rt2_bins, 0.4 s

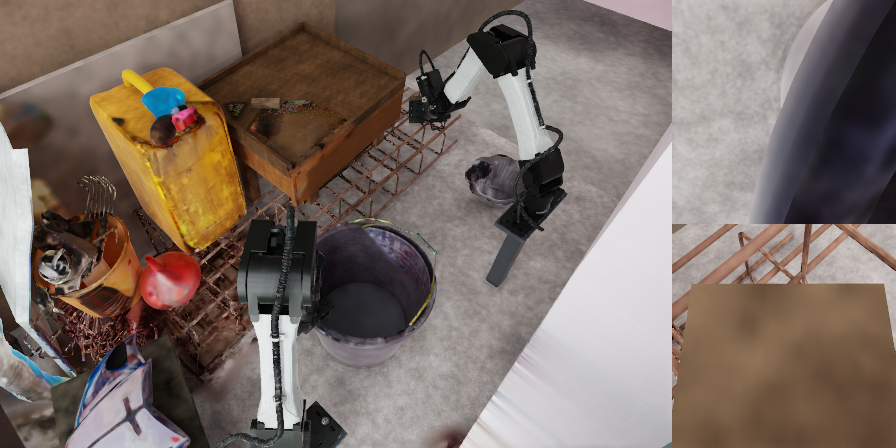R 471 -591 258, 53 -50 -69, -68 -73 0, 71. L 205 155 227, 7 -20 -98, -11 -98 19, 22. Camera -176 461 1188, 44 -44 -78, -71 -71 0

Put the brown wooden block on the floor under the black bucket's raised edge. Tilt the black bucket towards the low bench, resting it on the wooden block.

0 102 137 163 129 132 145 118 128 127 128 128 128 129 255
